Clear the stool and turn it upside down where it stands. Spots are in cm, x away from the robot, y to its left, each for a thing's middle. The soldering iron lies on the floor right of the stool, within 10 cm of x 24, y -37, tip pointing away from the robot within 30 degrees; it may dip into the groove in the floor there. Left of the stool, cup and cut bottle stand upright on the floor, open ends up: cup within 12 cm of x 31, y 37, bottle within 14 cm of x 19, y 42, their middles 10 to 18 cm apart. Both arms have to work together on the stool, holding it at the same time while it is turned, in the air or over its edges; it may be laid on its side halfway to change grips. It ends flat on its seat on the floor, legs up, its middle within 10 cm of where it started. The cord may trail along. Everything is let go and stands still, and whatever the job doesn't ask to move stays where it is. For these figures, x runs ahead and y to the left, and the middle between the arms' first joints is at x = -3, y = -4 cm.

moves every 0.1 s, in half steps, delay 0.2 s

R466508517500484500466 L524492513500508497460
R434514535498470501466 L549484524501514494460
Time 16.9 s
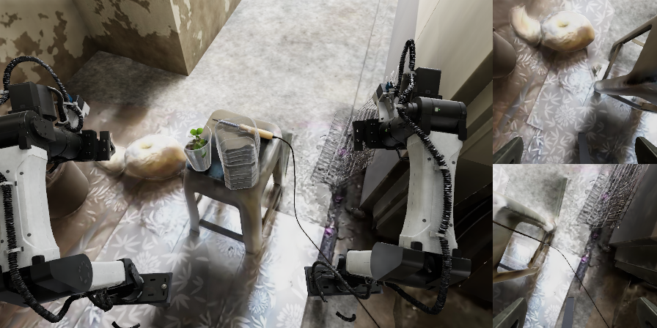C559 R574644351499588547600500503094 L401645344499589546600498505094

R406522550497458500481 L569476534503520493460
R399524562500454500500 L579468535503522490481
R397520566504452499500 L577468528502520489489
R396512567508450501500 L577468526501518487500
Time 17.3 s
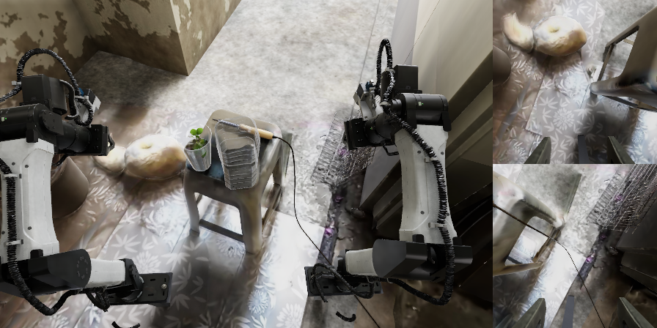C559 R564647355492590543598500518061 L408643348503588547600498497042

R391508568510450503500 L582472522500520486500
R388502570512448503500 L584472521498520484500
R385500570513448505500 L584476521497520485500
R384502568513446505500 L585478523497520485500
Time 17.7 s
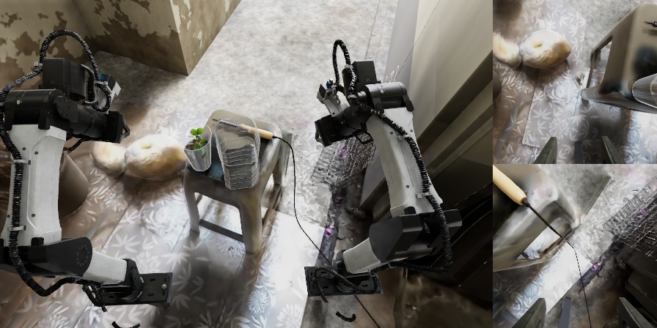C559 R548654363483592536591501541061 L420638355511587548599496484037

R381504568512446506500 L587484522497522485500
R380506566512446506500 L587488519495522486500
R378508563512446506500 L587494519496522488500
R377510559513444508500 L586500520495522489500
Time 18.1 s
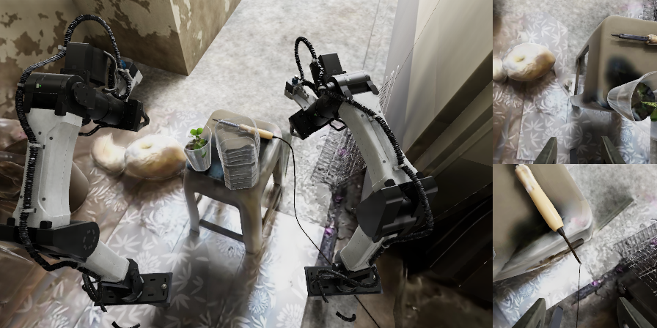C559 R531657373474591532577500563061 L432635361521585548596492473037

R376512557513444508500 L578508516493520490500
R378514556513444508500 L567510514491518491500
R391512546513450508500 L555512508493514493500
R406514533510456507500 L550510504493512493500
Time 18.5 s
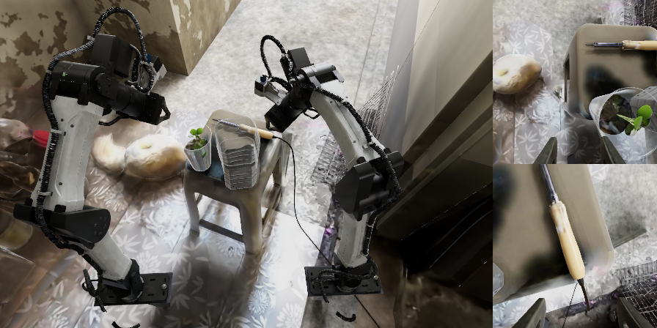C559 R514662382465590526559499581061 L444636366528585544592490462037

R428510517505464507500 L542510500492510496500
R442506512505470507500 L537508500494510495500
R462504498501478504500 L526506496494506495500
R479506488497486502500 L516504491494504495500
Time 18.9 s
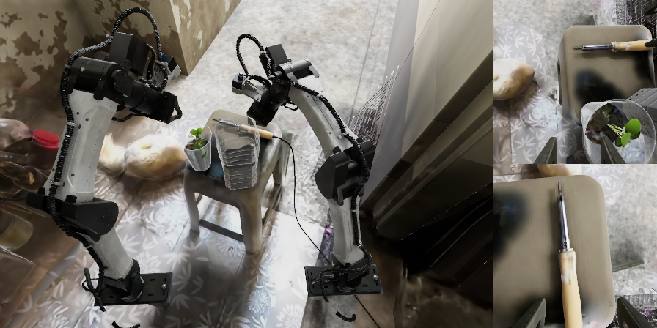C559 R500665390458587525542494590061 L450638369531586541590489457037

R485502486495490503500 L513500491495504496500
R488500487495492503500 L513500491495504496500
R488500487495492503500 L513500491495504496500
R489502488494494502500 L513500491495504496500
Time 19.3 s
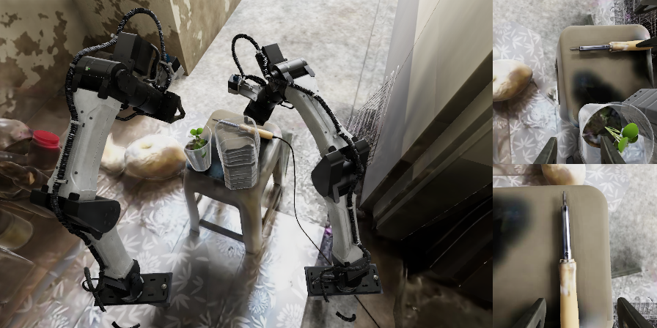C559 R498665391457587524538493592061 L452638369531586541589488456037

R489502488494494502500 L510502490495504496500
R489502488494494502500 L509502491495502496500
R489502488494494502500 L507502493495502496500
R489504488494494502500 L507502493495502496500
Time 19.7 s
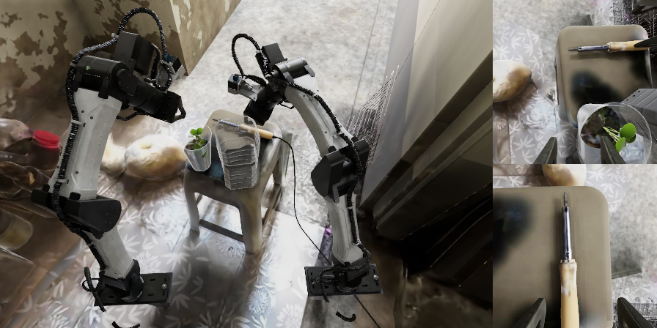C559 R498665390456587524538493592061 L452638369532586540589488456037

R489504488494494502500 L507502493
R489504488494494502500 L507502493
R489504488494494502500 L507502493
R489504488495494503500 L505500494
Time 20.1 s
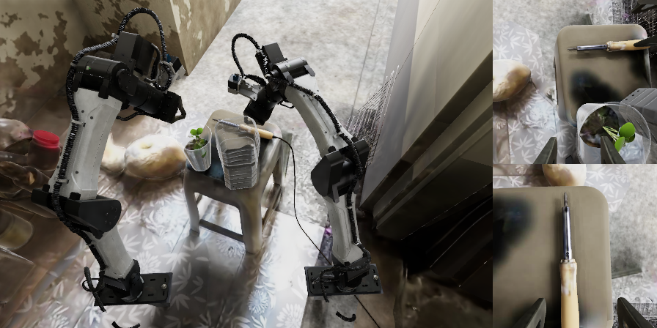C559 R498665390457587524538494592061 L452638369532586540589487455037

R489504488497494502500 L505500494
R489506488497494502500 L505500494
R489506488497494502500 L505502494
R489502491497494502500 L505502494
R487496492498494504500 L505502494
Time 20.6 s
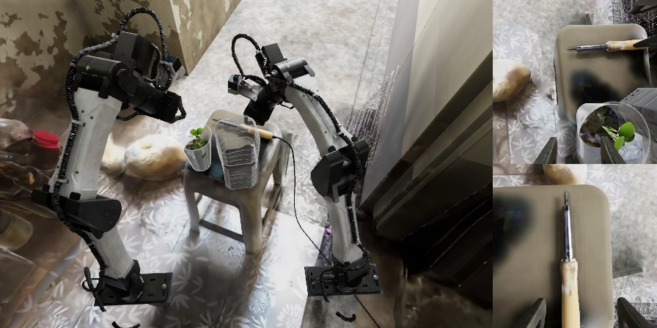C559 R498665390457587523538494592061 L452638368532586540589487455037

R487496492498494504500 L504502495
R487496492498494504500 L504502495
R487496492498494504500 L504502495
R487496492498494504500 L504502495
R490498493498494504500 L504502495
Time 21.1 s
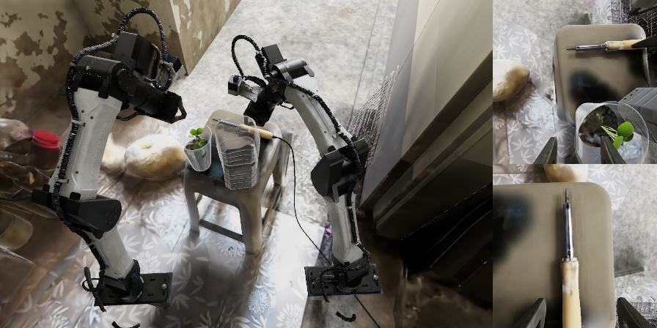C559 R498666390457587523538495592061 L453638368533586539588487455037

R493502493 L504502495
R497506495 L502502496
R499506496
R499506496
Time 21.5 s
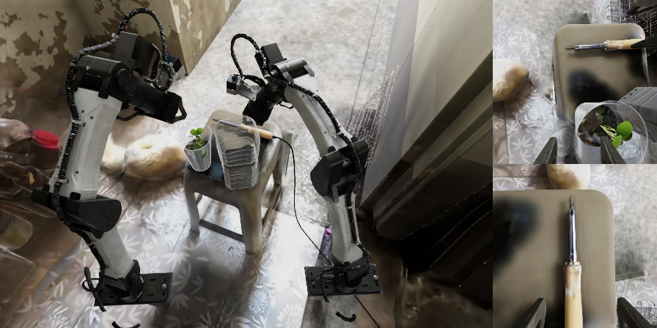C559 R497664389455586522536495593061 L453638368533586539588486455037

R500506497
R500506497
R511536492491500494500 L504536499
R524568485486500490500 L507572500
R524588485485500489500 L508584501500500500500
R518578494491500491500 L512550513515500497500
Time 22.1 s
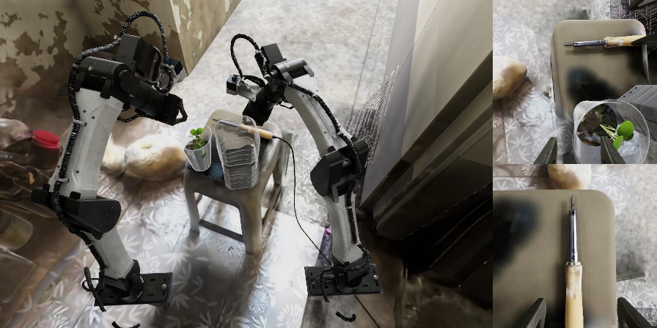C559 R497667389455587520535497594061 L453643367533588534588484456037

R507536510504500499500 L512514523525500494500
R504518517508502501500 L510502520525498494500
R503506515510502503500 L506486518524498495500
R505500511508502501500 L503480515519498496500
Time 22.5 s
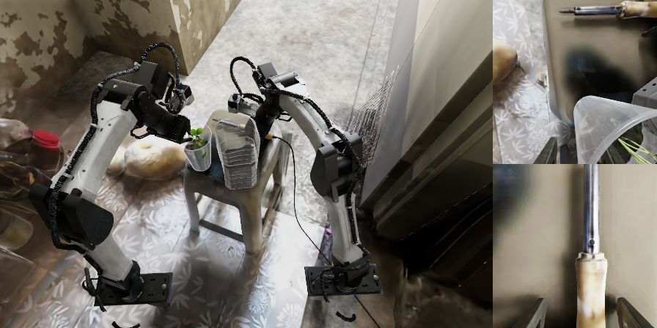C559 R499682385460591509534505594061 L454659365531591528588483456037

R507500507506502501500 L498480511516498498500
R511500505 L499480508513498498500
R511500505 L496480505513498498500
R511500502 L496480505512498499500
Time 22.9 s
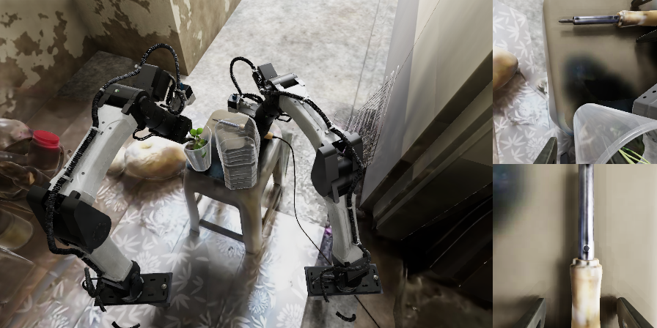C559 R498682387459591511534503594061 L455659367533589532588483456037

R511500502 L496480505512498499500
R511500502 L495480503512498499500
R511500502 L495480503512498499500
R511500502 L495480503512498499500
R511500502 L495480503512498499500
R511500502 L495480503512498499500
R511500502 L497482502512498499500
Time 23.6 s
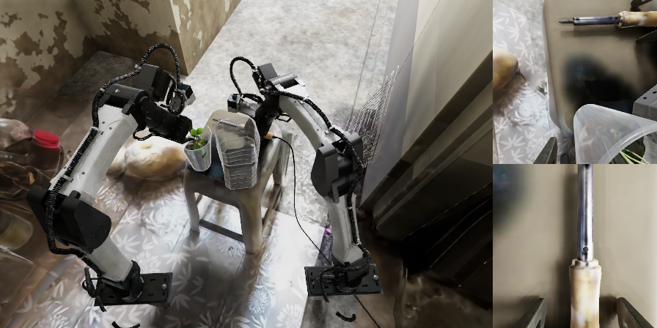C559 R498682387459591512534503594061 L455659367533589532588483455037

R511500502 L495484503510498500500
R511500502 L496492505506498501500
R511500502 L497498507
R511500502 L496502505
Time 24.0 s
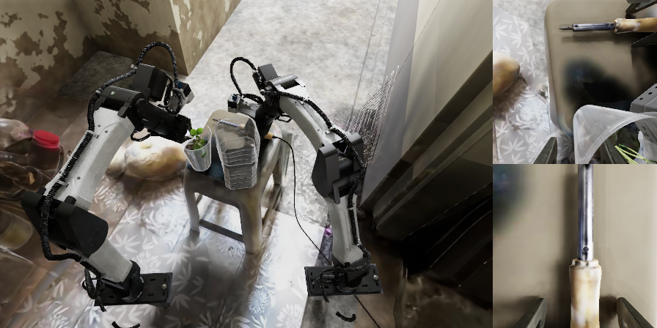C559 R498682387459590512534502594061 L455657367534587536588484455037

R510500500 L498502504
R510498500 L496500505
R508500501 L496502505
R508500501 L498502504
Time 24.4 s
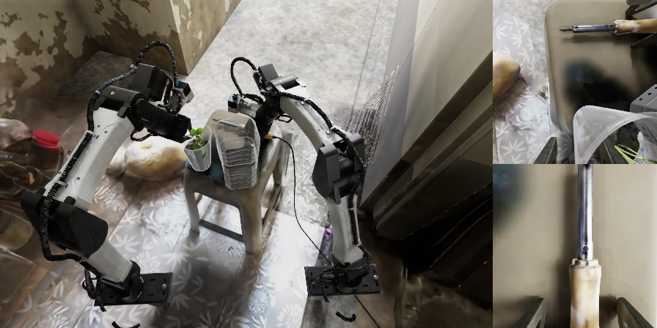C559 R498682387458590513533502594061 L455657367534587536588484455037

R508500501 L498502504
R508500501 L498502504
R508500501 L498502504
R507500500 L498502504
R503498498 L498502504
R502500496
R502498496
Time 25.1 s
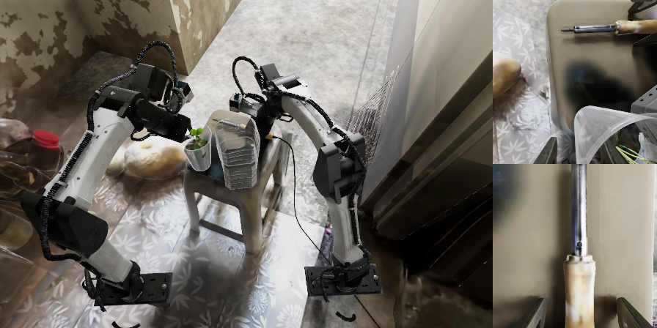C559 R499682387459590513534502594061 L455657367533587536588485455037

R500498497
R500498497500500497460 L500502500500500500464
R499498496500500497460 L500502500500500500464
R499498496499500498460 L500502500500500500484
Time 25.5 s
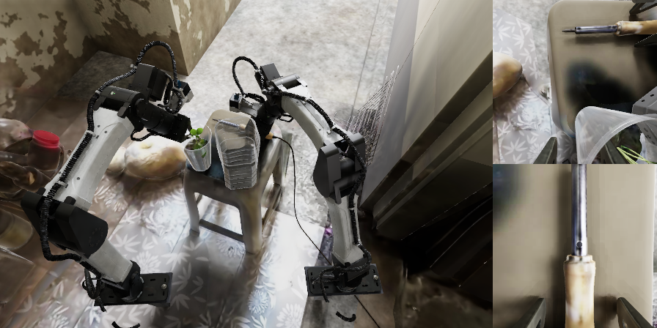C559 R499682388459590513534502594052 L455657367533587537588485456026

R498498494499500498476 L500502500498502501490
R498498494499500498477 L500502500500502500490
R498498494499500498477 L500502500500502500490
R498498494
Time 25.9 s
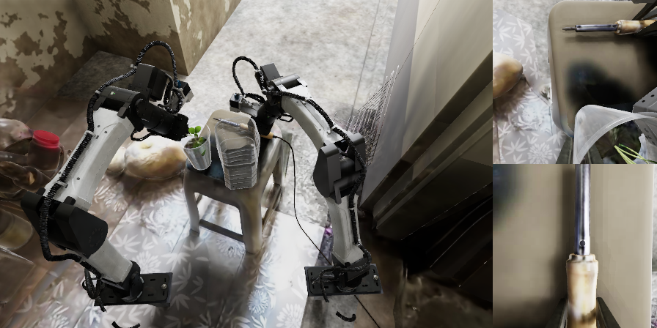C559 R499682388459590514535502594024 L454657367533587537588486456011

R498498494
R498498494
R499498496
R498498497
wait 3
R502468499503500500490 L504464502504502495490
R504438499505500504490 L508428504510502490490
R544426479505502504490 L473414500509502491490
R574422459506502505490 L439412497510504493490
R609432439503506505490 L400442491502504496490
R622434433505506507490 L381466482496506498490
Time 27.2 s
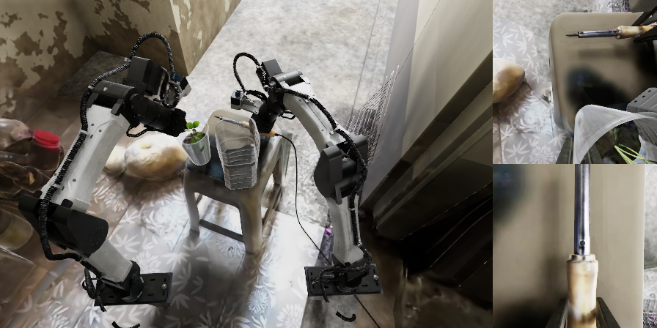C559 R502678386461591514536501593024 L453649368534585541588486455011

R619444432507506510490 L385488477496508498490
R612458430507504510490 L395498474498512497490
R608474428504504509490 L410526478501514494490
R605482430504504509490 L421552475500514493490
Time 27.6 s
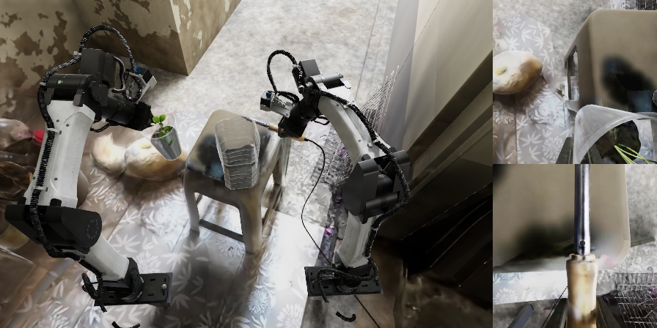C559 R525669375463591518544500590024 L431646368531585541590487459011

R601502428504506509490 L439570480501512492490
R600518426504506509490 L449564494511510492490
R586548431505508511490 L460560506520508493490
R572566443507508510490 L465564513523506494490
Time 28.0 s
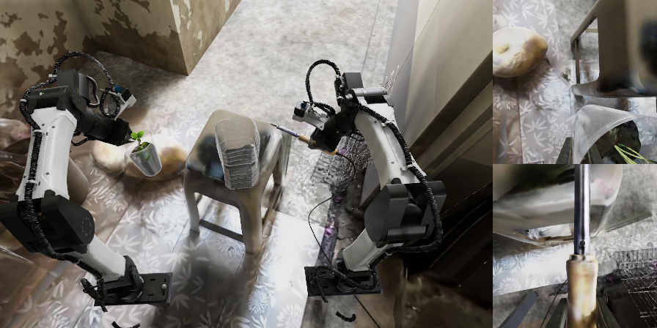C559 R546669364465591521552500585024 L415661363532589533590483460011

R548592463511506509490 L468568518524504495490
R531604485516506508490 L471572521524502495490
R515614504520506508490 L471572525524500495490
R507616517523508505490 L471572528522498496490
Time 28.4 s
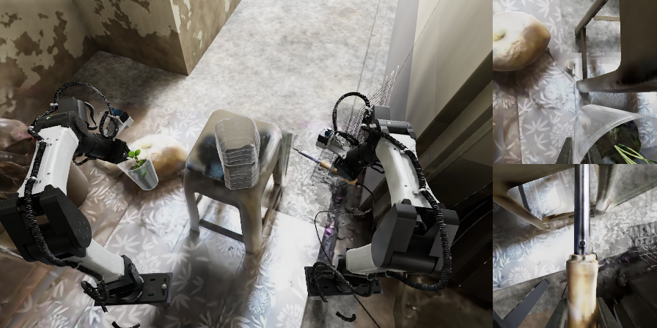C559 R560684349467593518560506579024 L408680361533589532590482460011

R499618530526510506490 L468576531522498496490
R497618537528512505490 L466584532518498494490
R493620542527516503490 L463598531515498494490
R491628543522520504490 L461604528513498493490
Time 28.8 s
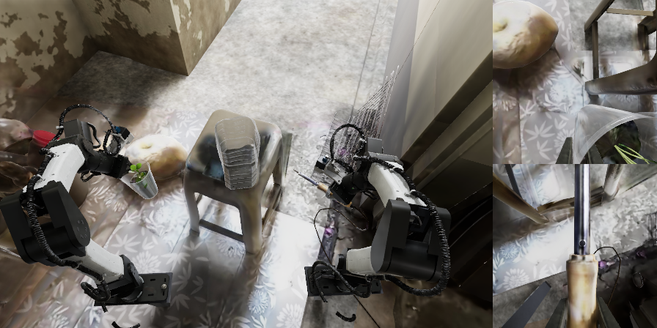C559 R561707342467593518564507577024 L403696360531588537591484461011

R491632543521522502490 L457604526513496493490
R488630545523522501490 L454600528514496492490
R491628549526524501490 L448598527515496494490
R492626550527526500490 L447598526514498495490
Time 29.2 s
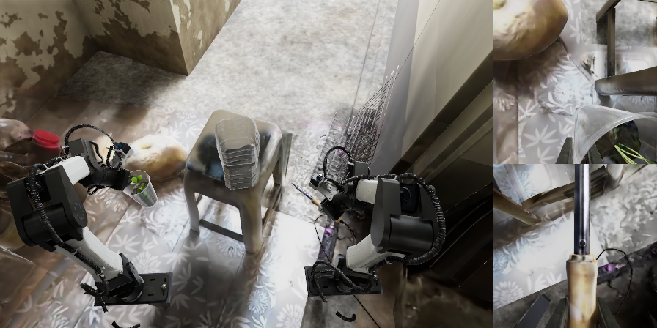C559 R560730339469593520570508571024 L396716360530588537592484465011

R494624553530530501490 L445598522514498495490
R494620553532532499490 L446598521513498493490
R498618553533536498490 L447600518513498493490
R501616553533540498490 L446600521513498493490
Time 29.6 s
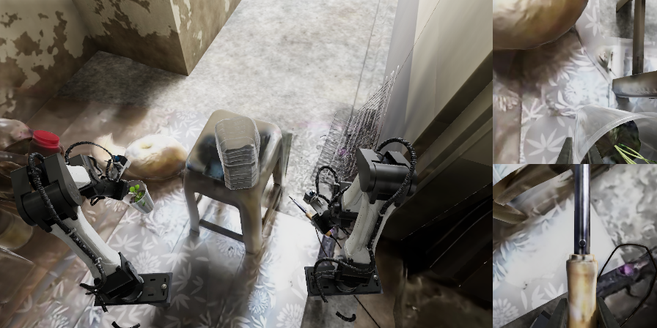C559 R558755336472594521578509562024 L387735360528588539594485468011

R508614559536548499490 L447598528514500495490
R511612566538552498490 L448596534514500495490
R511600563536554499490 L459590532514500495490
R511586553532554499490 L471584525513500493490
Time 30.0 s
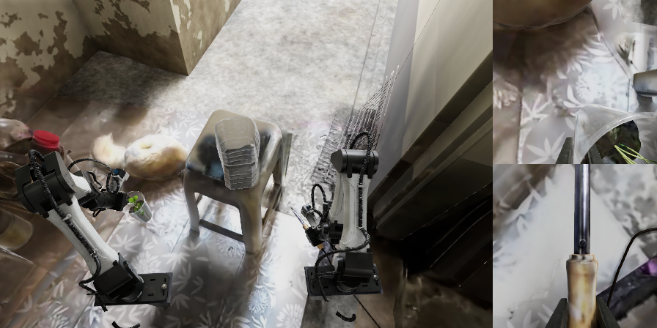C559 R558779333480595526588506547024 L379754359527588540594484471011

R509566547526550501490 L487572519511502492490
R508552539521544502490 L493562517509502491490
R505538531518536502490 L497548517509502491490
R502530523516530501490 L499538516509500491490
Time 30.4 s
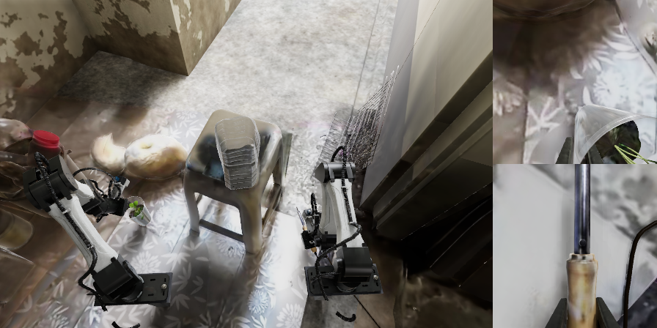C559 R560796337489593536597501526024 L374769360526587541595486471011

R502518513511522502490 L501526509506500491490
R501506509510514503490 L504520502503500490490
R502498506507508503490 L505514497500500490490
R500498503507506503490 L504514495499500491490
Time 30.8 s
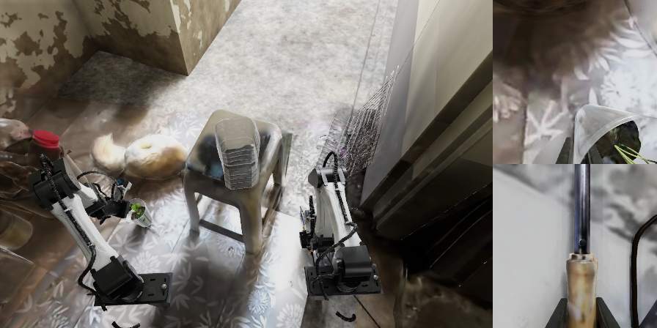C559 R560801338495592540599500513024 L374775361525587542595487471011

R500498503507504503490 L505514497499500491490
R500498503507504503490 L505512497499500491490
R500498503507502503490 L503512498499500491490
R500498503507502503490 L503510498499500491490
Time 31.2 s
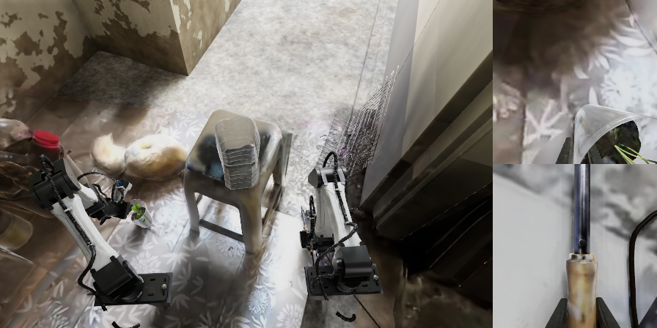C559 R560801338495592540599500512024 L374776360525587542595487470011

R498498501507502503490 L503510498499500491490
R497498502507502503490 L505510497499500491490
R497498502507502503490 L505510497499498491490
R497498502507502503490 L505510497499498491490
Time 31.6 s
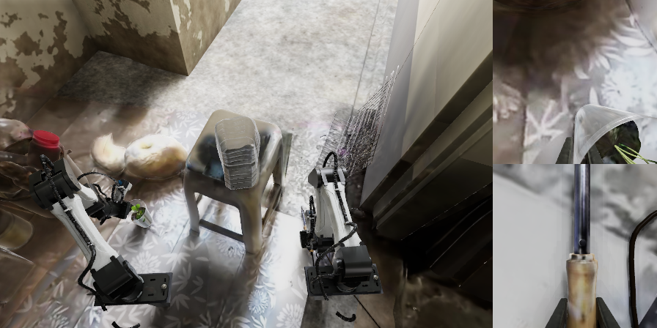C559 R560801338495592540599500511024 L374776361525587542595487470011

R500498503507502503490 L505510497499498491490
R500498503507502503490 L505510497499498491490
R500498503507502503490 L507510495499498491490
R497498502507500503490 L507508495499498491490
R497498502507500503490 L506504498499500491490
R497498502507500503490 L507502500500500493490
R497498502507500503490 L507502500500500493490
R497498502507500503490 L510502497499500491490
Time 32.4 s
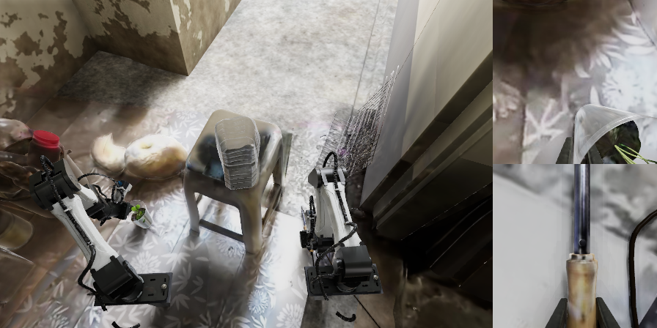C559 R560801338495592540599500511024 L373777360525587542595487470011

R497498502506500501490 L509502496499500491490
L509502496499500491490
R500498503 L509502496499500491490
L509502499499500491490
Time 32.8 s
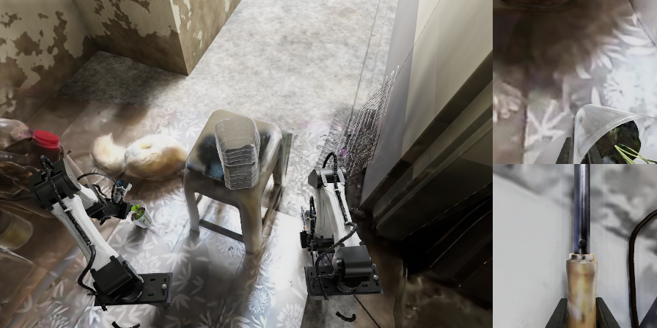C559 R560801338495591541599500511024 L373777361525587542595487470011

L509502499500500493490
L510502497500500493490
L512502496499500491490
L511502495499500491490
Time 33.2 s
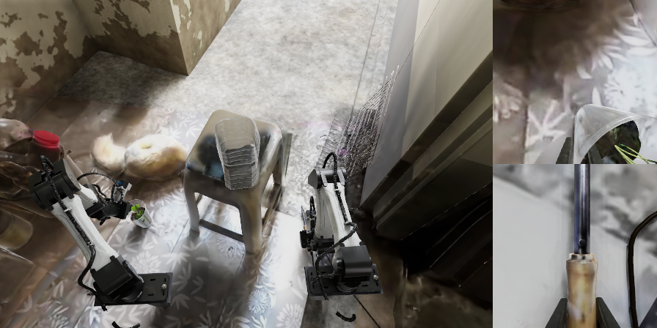C559 R560801339495591542599500511024 L373777361525587543595488471011

L511502495499500491490
L512502496499500491490
R500498500500502500540 L509502496499500491530
R500498500500502500540 L508500497499500491530
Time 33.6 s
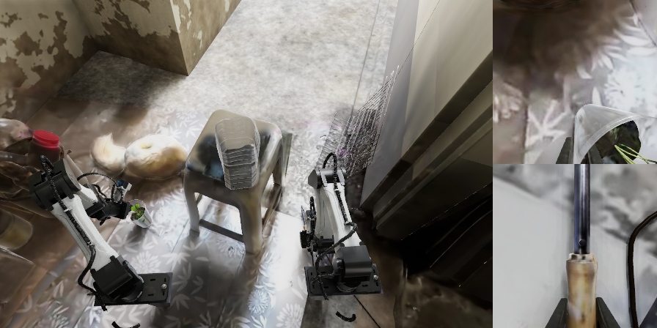C559 R560801339495591542599500511024 L373777361525587543595488471011

R500496500500502500540 L505498497499500491523
R502496496498500501533 L502498496497500492500
R501470494497500500528 L504474492495500493500
R501446494497500500513 L507450490495500493500
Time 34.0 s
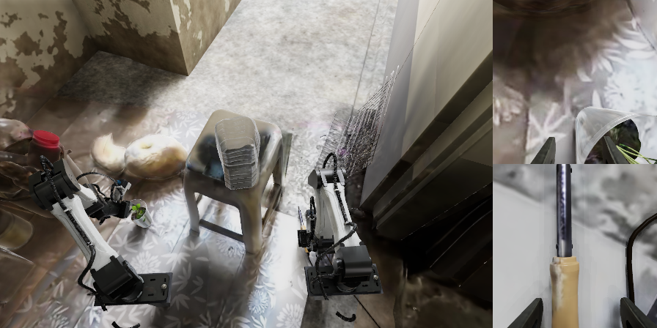C559 R560800339495590543599500510073 L372776362525586544595487470040

R500406500 L510406490494500495500
R499376523504498502500 L509364496
R491378549510484507500 L522346504499502496500
R485398555509470513500 L544348503499504496500
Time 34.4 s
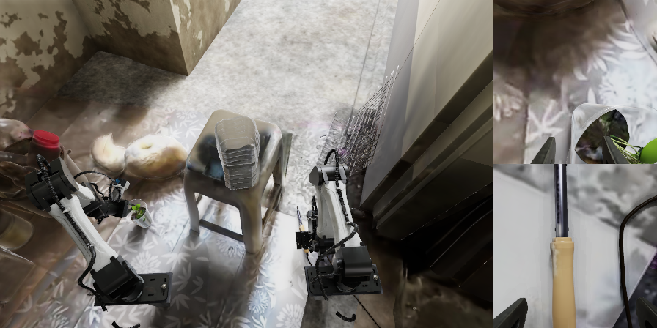C559 R560792336495591541599500510093 L373769361526586543595486471040

R481428553507458517500 L576366490496506491500
R475444540503450518500 L599378483492508486500
R466452532502444520500 L606380483491506484500
R461452531502440520500 L602378481493504483500
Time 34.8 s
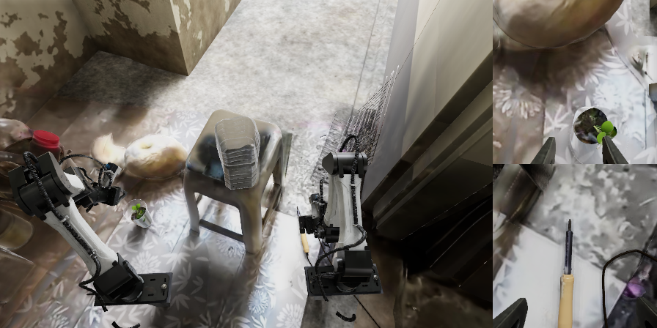C559 R560775349487585551598504519093 L375745364524585548594491468040

R460448541506440523500 L600376478493502483500
R459444549510440525500 L600378475493502483500
R459442546510440525500 L603382473493504483500
R459440539509440526500 L604384470493504483500
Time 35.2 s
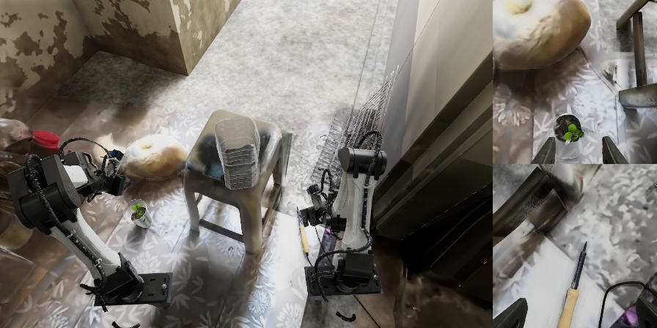C559 R558767356469581550591510541093 L388725366528583549592490463040

R460436534509442526500 L603386468491502484500
R460432534510442527500 L600386468491502484500
R462428532511442529500 L593382472492500486500
R462422532511442529500 L588372482497500490500
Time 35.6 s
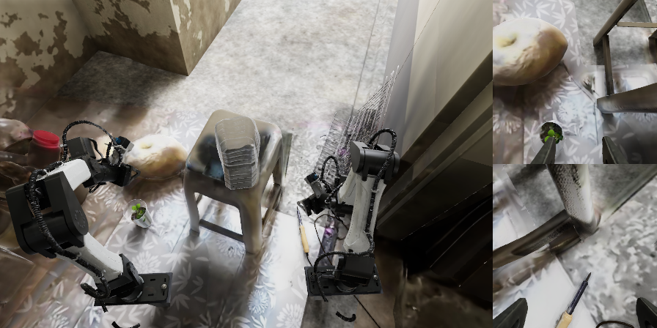C559 R554760366450573546577513563093 L402706365533580550590488458040

R461416531512444531500 L583366485500498493500
R462410530512444531500 L582366483501498494500
R462406530513446532500 L576370480500496497500
R462402530513446532500 L571372479500494497500
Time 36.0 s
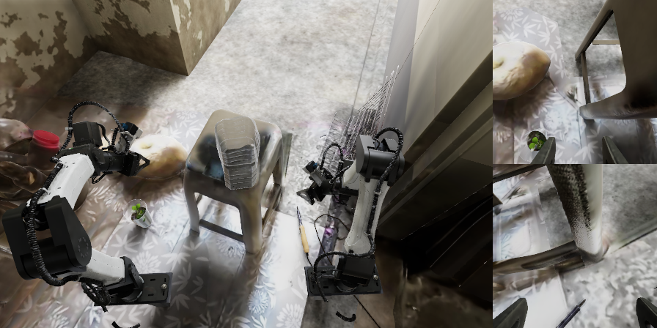C559 R551752376433564538558512581093 L416686365539577551588486454040

R461402525512448533500 L567372477502492499500
R460408519508450536500 L563372477504492499500
R453418509507450537500 L561372476507490503500
R450424502502452538500 L560370474508490501500
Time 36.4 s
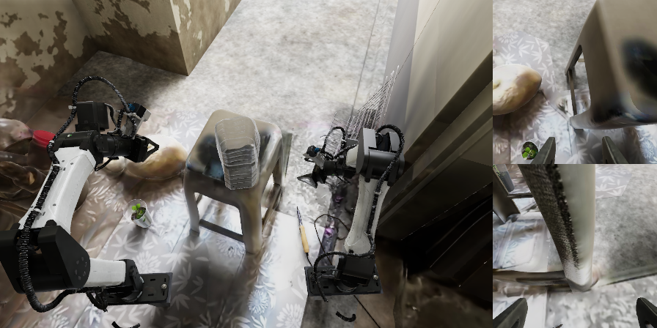C559 R549739389421553529536502593093 L429666365541573554586488451040

R447426494500456537500 L559370472510488500500
R447424491498460536500 L556370472512486499500
R454432481495470531500 L556372472513486501500
R463440475491476529500 L560376474513484501500
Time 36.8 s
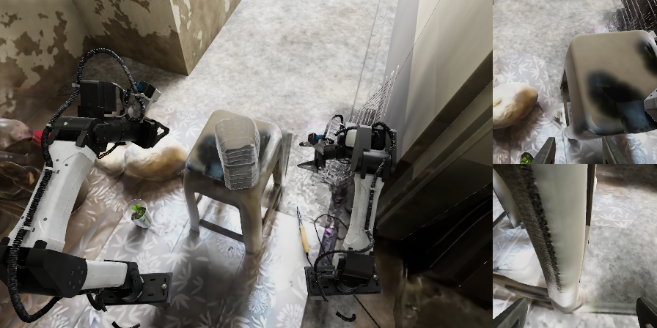C559 R545730398411543516514493599093 L441645364543568559585491449040

R471452467486486525500 L564386479512484499500
R478464469484492522500 L568404488507484500500
R482470468481496518500 L579428493502482503500
R483472476482498516500 L590442495502482506500
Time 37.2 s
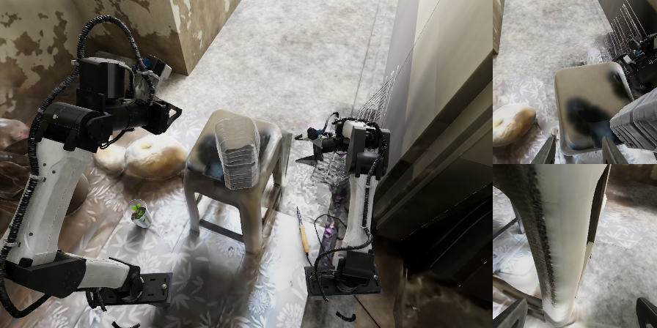C559 R542726399407537507503488599093 L456622360545560566584495446040

R484474482483498514500 L584472494501484512500
R486474483485500513500 L571494496499484516500
R486474483486500515500 L544512500497482517500
R486476483485500513500 L530516501499484516500
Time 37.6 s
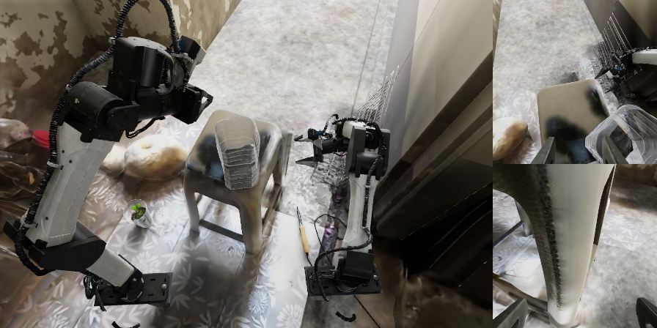C559 R541725398407536506502490599093 L475612359547558567583498444040

R486476483485500513500 L504512502499484513500
R486476483485500513500 L491502501501484509500
R486476483485500513500 L485494503503486505500
R486476483485500513500 L487494502504488502500
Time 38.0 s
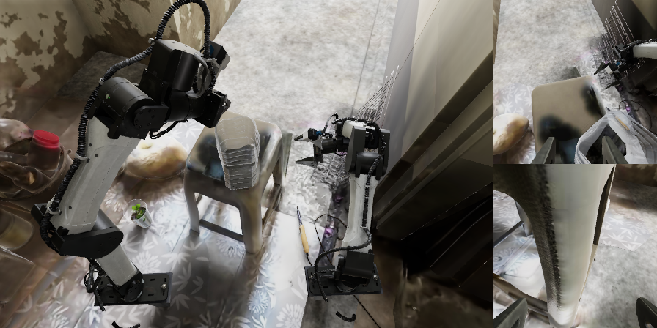C559 R541725398407536506502490599093 L483615358541562566584503445040

R487478485485500513500 L490494503504490502500
R490482485487500509500 L491494501504490502500
R495488489489500505500 L491494501503490500500
R497492490489500505500 L491494501503492500500
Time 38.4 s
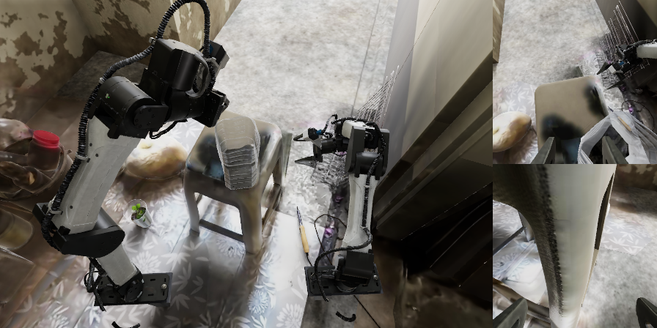C559 R540723397406533505502491600093 L482615358540562567585504447040

R497494490490500503500 L491494501503492500500
R497494490490500503500 L491494501503492500500
R497496490490500503500 L491494501503492500500
R497496490490500503500 L493496500503492500500
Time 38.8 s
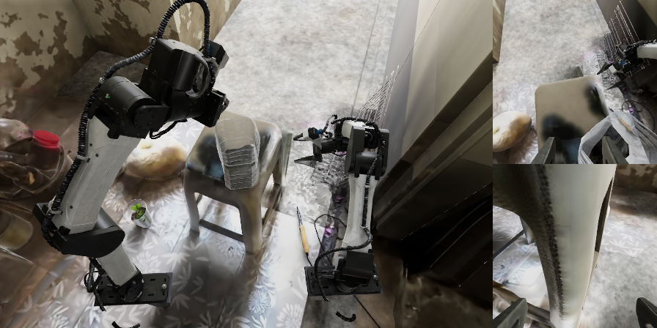C559 R540723397405532505502492600093 L482615358539562567585504447040

R497496490490500503500 L493496500503492500500
R497496490490500503500 L493496500503492500500
R497496490490500503500 L496496501504494502500
R499496491491500501500 L494496499504494502500
